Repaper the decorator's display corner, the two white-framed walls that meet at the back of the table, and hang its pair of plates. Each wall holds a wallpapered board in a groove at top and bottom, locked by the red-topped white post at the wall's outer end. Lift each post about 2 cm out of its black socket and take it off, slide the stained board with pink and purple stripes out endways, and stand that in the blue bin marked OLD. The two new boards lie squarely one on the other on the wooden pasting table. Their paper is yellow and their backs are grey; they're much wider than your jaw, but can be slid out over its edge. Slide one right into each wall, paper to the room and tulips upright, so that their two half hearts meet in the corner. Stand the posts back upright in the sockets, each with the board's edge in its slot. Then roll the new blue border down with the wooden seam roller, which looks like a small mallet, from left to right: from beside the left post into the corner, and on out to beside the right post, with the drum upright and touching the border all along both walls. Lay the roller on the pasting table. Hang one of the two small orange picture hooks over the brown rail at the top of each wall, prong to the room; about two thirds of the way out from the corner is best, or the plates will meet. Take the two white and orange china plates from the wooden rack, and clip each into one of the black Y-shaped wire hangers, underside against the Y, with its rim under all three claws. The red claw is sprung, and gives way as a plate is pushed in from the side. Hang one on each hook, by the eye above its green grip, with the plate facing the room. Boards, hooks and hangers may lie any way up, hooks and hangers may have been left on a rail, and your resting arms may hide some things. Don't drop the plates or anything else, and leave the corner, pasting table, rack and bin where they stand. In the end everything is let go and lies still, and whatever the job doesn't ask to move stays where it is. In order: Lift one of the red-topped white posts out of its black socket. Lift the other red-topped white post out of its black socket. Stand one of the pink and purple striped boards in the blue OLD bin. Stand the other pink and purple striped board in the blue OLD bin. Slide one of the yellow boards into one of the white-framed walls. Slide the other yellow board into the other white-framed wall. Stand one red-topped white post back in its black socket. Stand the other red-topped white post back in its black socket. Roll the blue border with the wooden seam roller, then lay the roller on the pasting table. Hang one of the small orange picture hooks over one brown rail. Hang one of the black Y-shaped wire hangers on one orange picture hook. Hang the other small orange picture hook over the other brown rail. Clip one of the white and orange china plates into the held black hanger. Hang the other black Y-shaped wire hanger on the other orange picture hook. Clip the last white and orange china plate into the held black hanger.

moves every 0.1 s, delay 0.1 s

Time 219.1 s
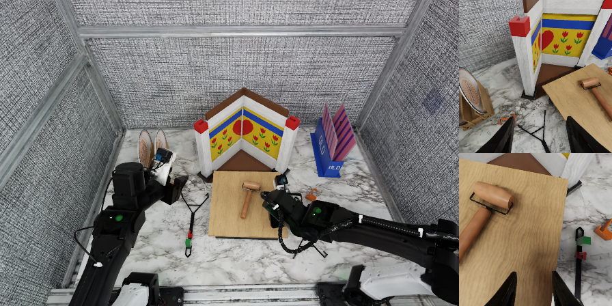C548 R538683352491573567598496518039 L461648362543544578587502451056

R517497513501474501500
R516498514501472502500
R513498512502474502500
R513500512501472503500
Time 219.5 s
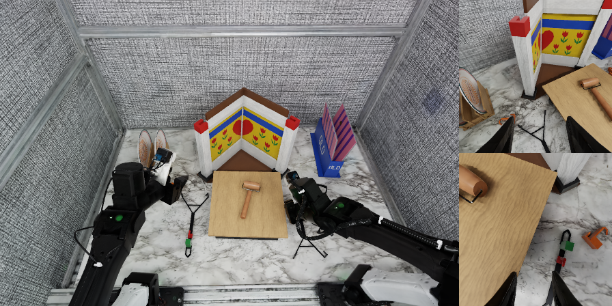C548 R550687355483578560594495533039 L461648362543544578587502451056

R512501512500470503500
R509500512501473503500
R511500513501472503500
R513498514501469504500
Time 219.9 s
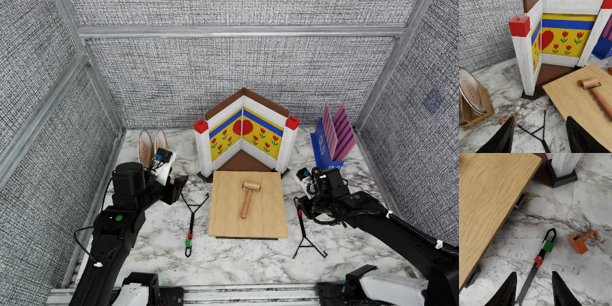C548 R560691359475582552588496548039 L461648362543544578587502451056

R508492513503474505500
R510491515505475504500
R510494514505473503500
R512496514504476502500
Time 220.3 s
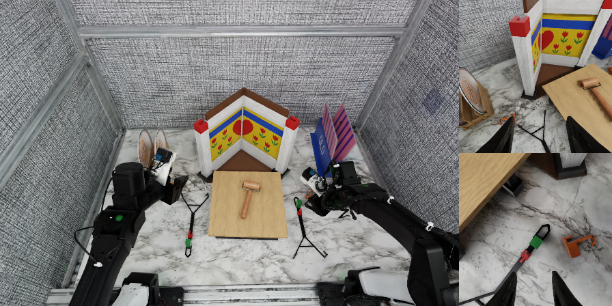C548 R568694361466584542578500563039 L461648362543544578587502451057

R519499516505477501500
R518499515506476501500
R516499515506478501500
R514501513506482501500
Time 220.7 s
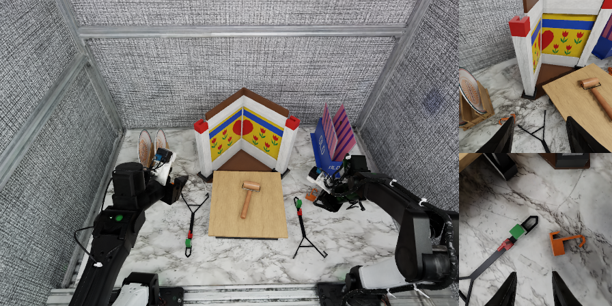C548 R577697365461586533567501574039 L461648362543544578587502451056

R508502510505484502500
R506502510505487502500
R504500510505490503500
R501498512506493503500
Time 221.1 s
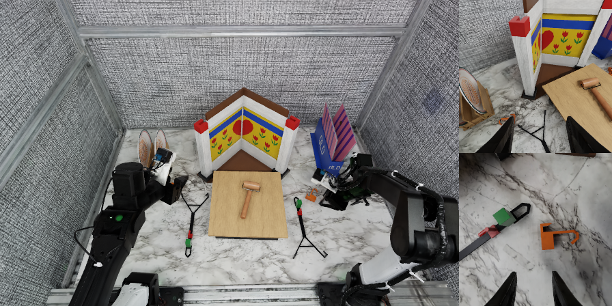C548 R582701366459587528559502581039 L461648362543544578587502451056

R499496515507495503500
R498495517507497503500
R498495518507498503500
R498494518508499503500
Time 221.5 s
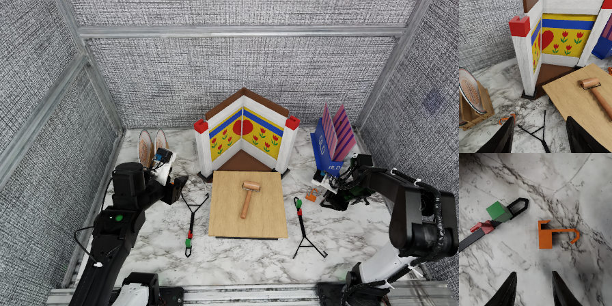C548 R584703367459587526556502583039 L461648362543544578587502451056

R497496516507499503500
R496497513506499502500
R496497511505499503500
R496496509504499503500
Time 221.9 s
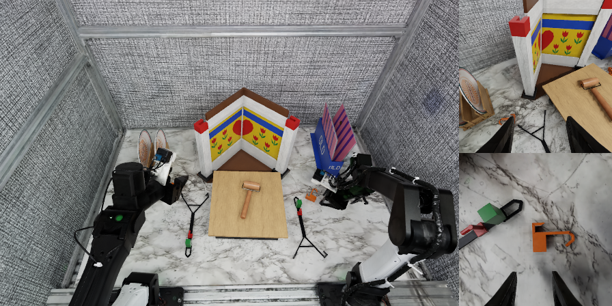C548 R584704369459587527556500583039 L461648362543544578587502451056

R497495509504499503500
R496494508504499503500
R496494509504499503500
R496493509505499503500
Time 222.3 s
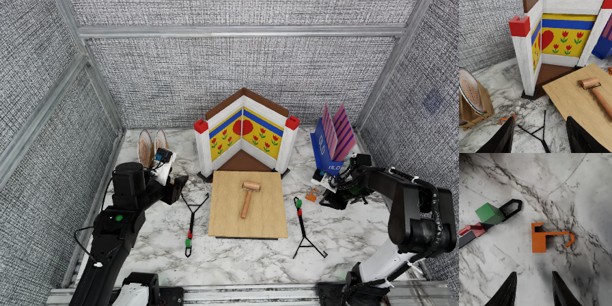C548 R584705369459587527556500583039 L461648362543544578587502451057

R496494508504499503500
R497494507504499502500
R498495505503499501500
R499497503
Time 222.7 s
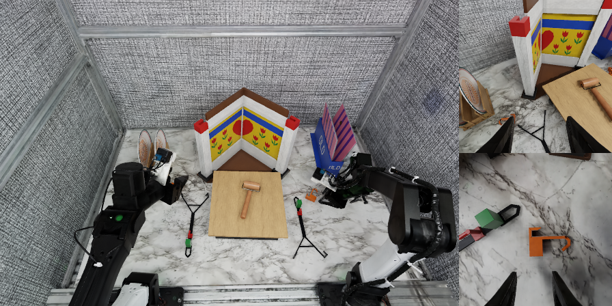C548 R584704371458586529556499583039 L461648362543544578587502451057

R499498501
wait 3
R500501504501501500500
R499503508503501500500
R496509510503501500500
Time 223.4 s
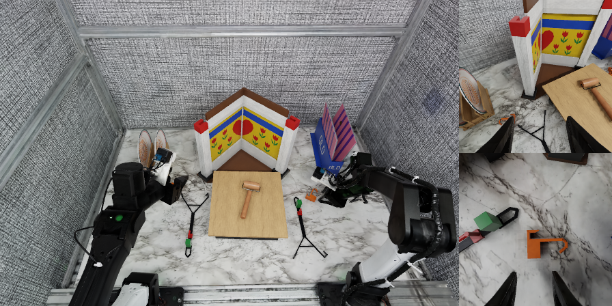C548 R584703372457585531555497583039 L461648362543544578587502451057

R492516511
R488523506
R487527502498500501500
R489524497497500501500
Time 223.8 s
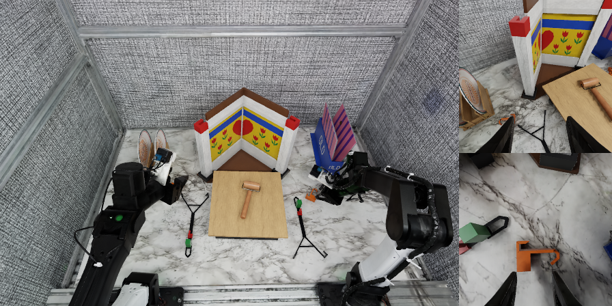C548 R582706376457584534555494583039 L461648362543544578587502451057

R492521496497500501500
R493516495497500501500
R494514493496500501500
R495512492496500501500
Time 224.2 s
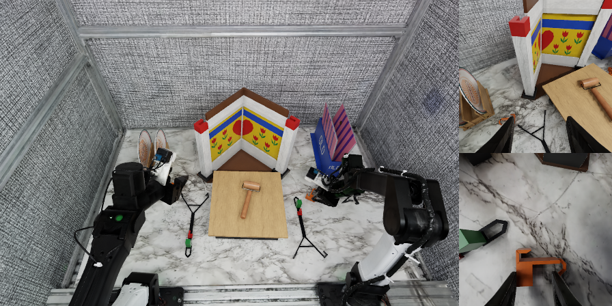C548 R580710377457583534555495583039 L461648362543544578587502451057

R495512491496500501500
R496511491496500501492
R496511491496500501492
R496511491495500501495
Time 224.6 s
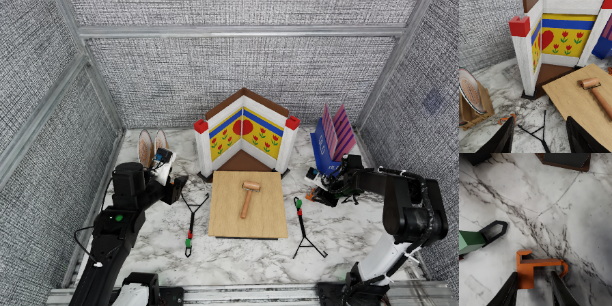C548 R580710377456583534555495583034 L461648362543544578587502451057

R496510491496500500500
R497509492496500500500
R498505495
R500502499499501500493
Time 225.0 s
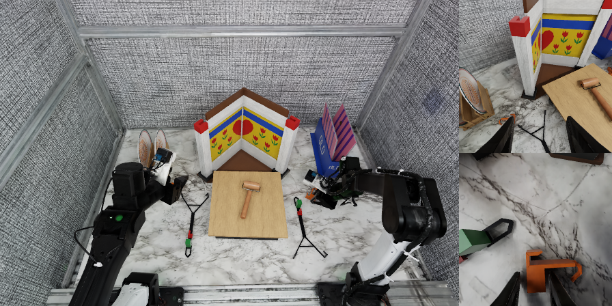C548 R579712375456584531555498584032 L461648362543544578587502451057

R501501500500501500493
hold
hold
hold
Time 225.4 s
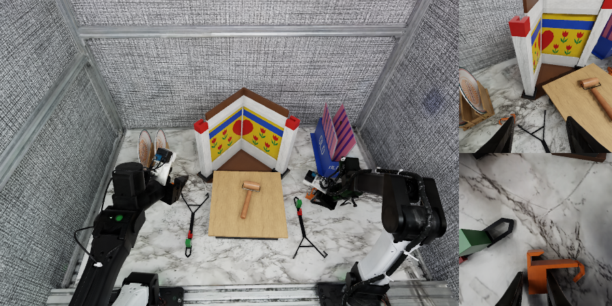C548 R578713374456584531555499583026 L461648362543544578587502451057

hold
R501499500500500499482
R501500500500500499482
R501499500500500499492
R501500500500500499492
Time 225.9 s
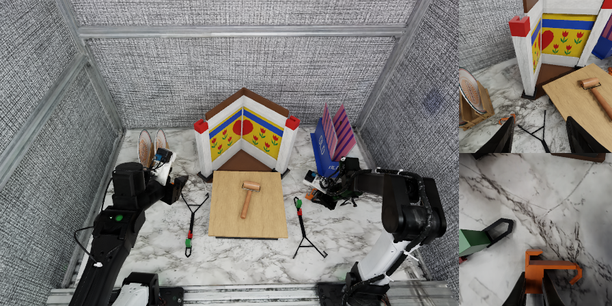C548 R578713375456584531555498583017 L461648362543544578587502451057

R501500500500500499492
R500490498499500500490
R500480497
R496467498498501503490
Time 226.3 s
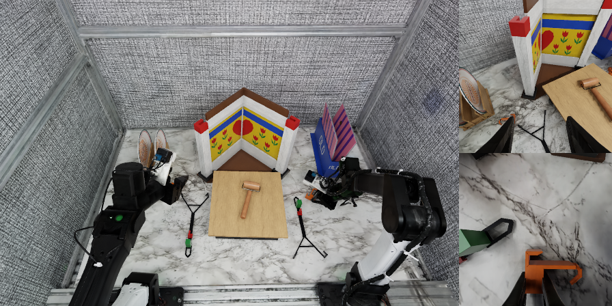C548 R578713374456584531555499583017 L461648362543544578587502451057

R493456501499503506490
R487449508501506511490
R481448509501509516490
R475450512501512521490
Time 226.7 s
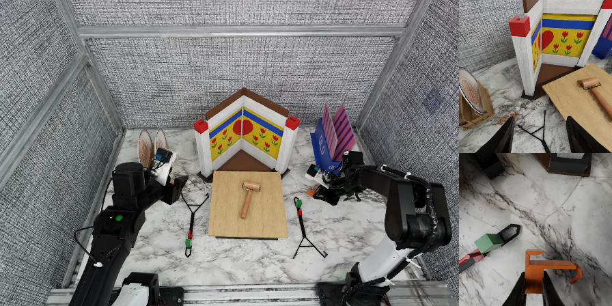C548 R577703374454583531559503581017 L461648362543544578587502451057

R472449516502514524490
R470448518502514525490
R471446520503514525490
R471448518502515525490
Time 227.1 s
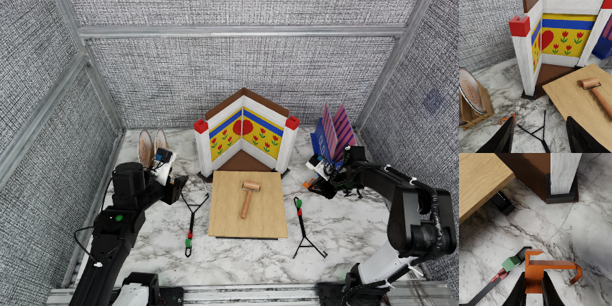C548 R571694376445576535567515573017 L461648362543544578587502451057

R472451516501515525490
R472451516501515525490
R473452516501515525490
R474451517501515525490
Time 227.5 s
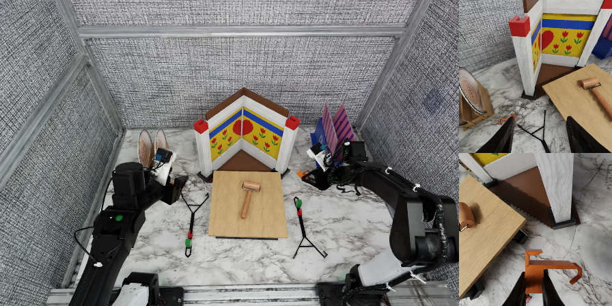C548 R563682381436563544573533559017 L461648362543544578587502451057

R475449518502516525490
R477447520503517524490
R478447520503518524490
R480446521503518524490
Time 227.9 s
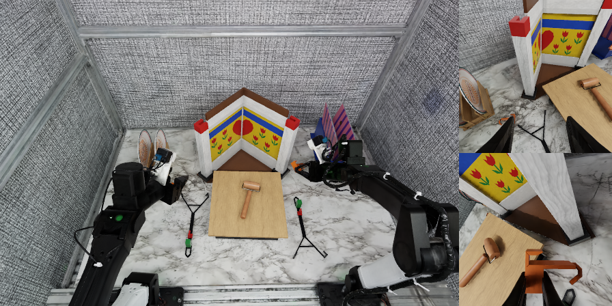C548 R555673384432552552573551545017 L461648362543544578587502451057

R482447522503519524490
R484446522502520524490
R485446522503521524490
R486439523504521525490
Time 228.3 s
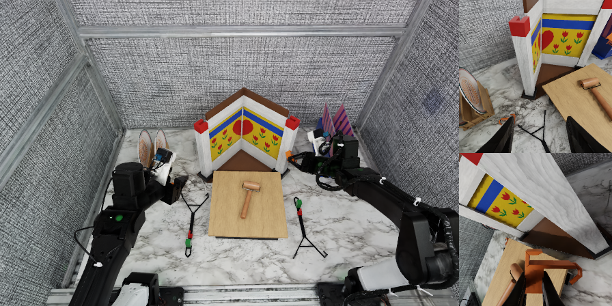C548 R548663388432540561567569529017 L461648362543544578587502451057

R487433525506521525490
R488438526505521525490
R489441528504522525490
R490439529505522525490
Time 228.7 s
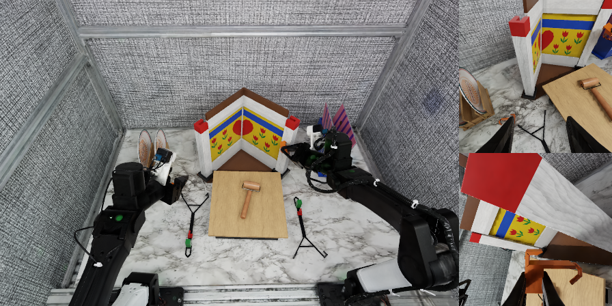C548 R542654393436531570555582513017 L461648362543544578587502451057

R491440529505522525490
R492442529504522525490
R493443527504522525490
R494444527504522525490
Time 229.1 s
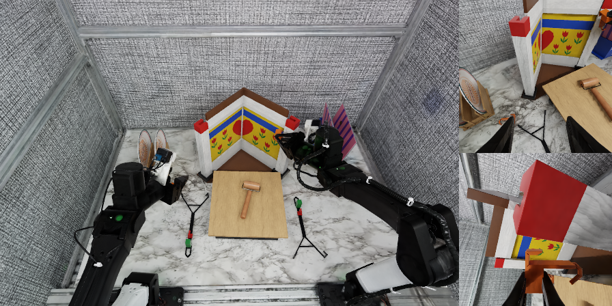C548 R537644398444523580539592501017 L461648362543544578587502451057

R495444527505522525490
R496449527503523524490
R497452526502523523490
R497452525503521523490
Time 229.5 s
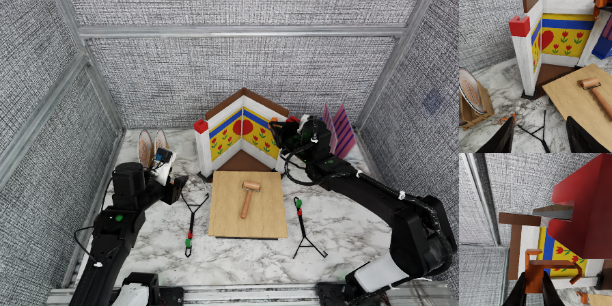C548 R532635405455516588519598492017 L461648362543544578587502451057

R497452523504520522490
R499463521503516518490
R500473517503513513490
R503481513502509509490
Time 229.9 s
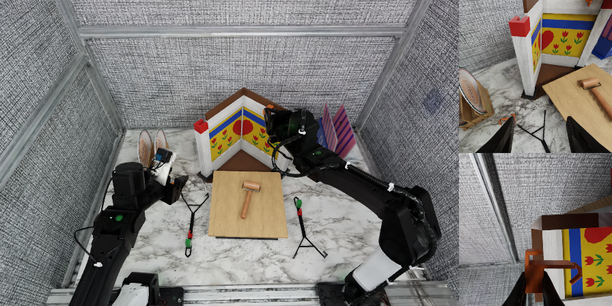C548 R528627411466511593501599489017 L461648362543544578587502451057

R506484512503507506490
R506483512504504504490
R506480511506503503490
R508480511506503503490
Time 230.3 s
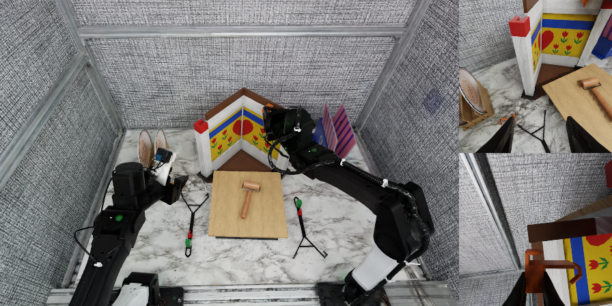C548 R528628414469512594497599486017 L461648362543544578587502451057

R508479510506503503490
R508478509506503503490
R507477508507502502490
R505478506507502502490
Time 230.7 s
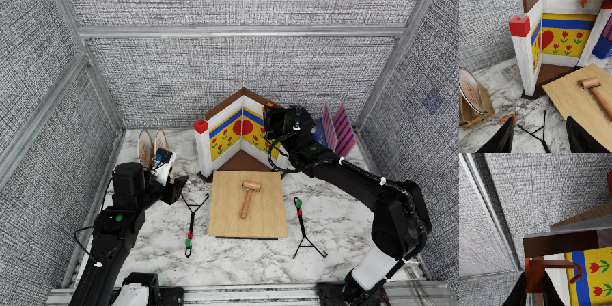C548 R528629415470512595496599486017 L461648362543544578587502451057

R505479505506502502490
R505479505506502502490
R505479505506502502490
R504481504506502502490
R503486503505501501490
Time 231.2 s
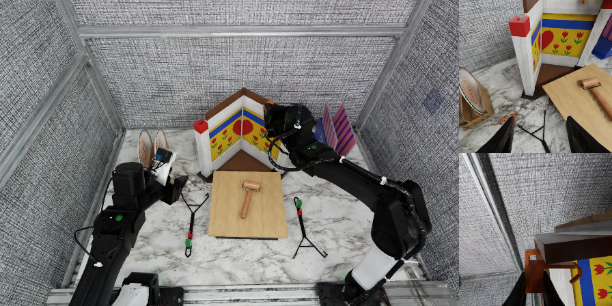C548 R529626416471510595495599488017 L461648362543544578587502451057

R502492502503501501490
R502496501
R501498501
hold
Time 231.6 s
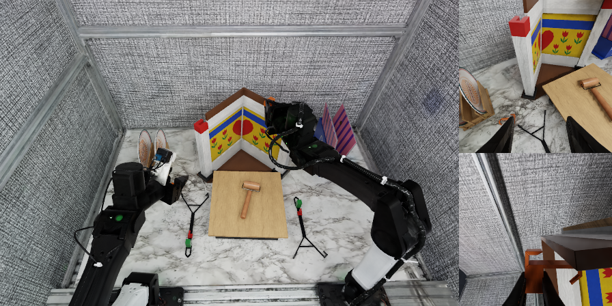C548 R529623416471507595494599491017 L461648362543544578587502451057

hold
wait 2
R503501501500502500490
R505501502500503500490
R507501503499504500490
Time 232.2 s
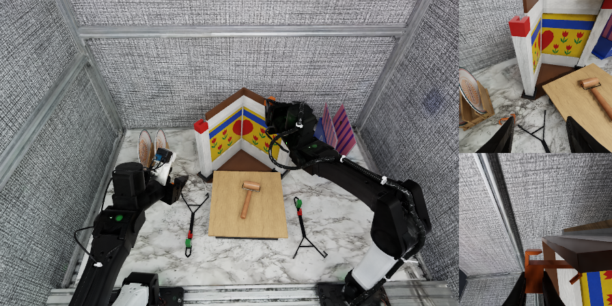C548 R530623416472507596494599491017 L461648362543544578587502451057

R508502504499504500490
R507502504499504500490
R508503504498504500490
R508503505498504500490
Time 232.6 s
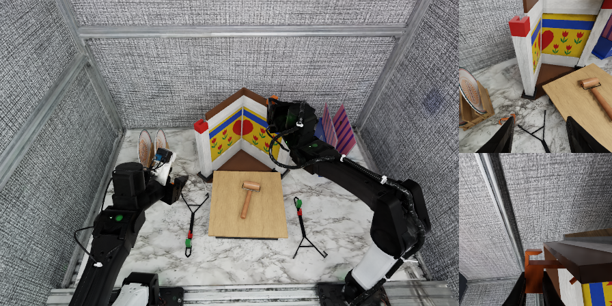C548 R532623418476506597493599492017 L461648362543544578587502451057

R507503504498503500490
R507504504498503500490
R507505505498503500490
R507508504499503499490
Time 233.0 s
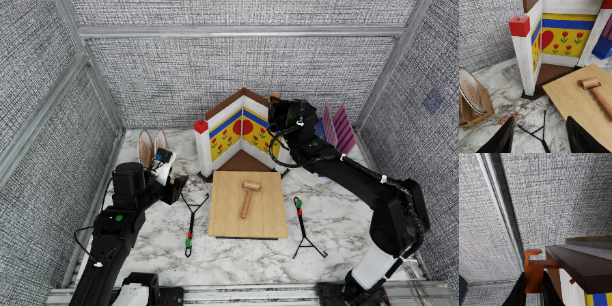C548 R533622418478506597493599493017 L461648362543544578587502451057

R507511504499503498490
R508514504500504498490
R508514504500504498490
R507517503500503497490
R506519503500503497490
R505521502501503496490
